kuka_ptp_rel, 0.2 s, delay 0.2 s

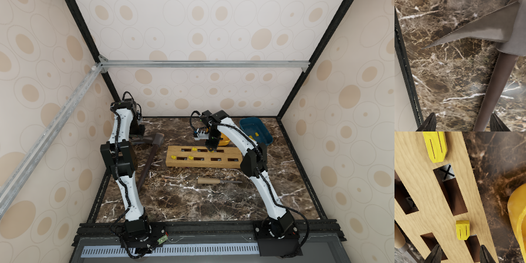R joints 34 145 146 -89 -1 -35, 402 -28 108, 1 5 -100, 93 -36 0, 41. L joints 9 125 124 -82 -5 13, 436 393 157, 9 10 -99, -4 -99 -11, 55. Camera -127 72 886, 64 -2 -77, -2 -100 1

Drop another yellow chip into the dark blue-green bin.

R: PTP_REL {A1 -0.08, A2 -0.75, A3 -2.59, A4 1.78, A5 -0.06, A6 -0.17}
R: GRIP(42.3)
L: GRIP(56.1)
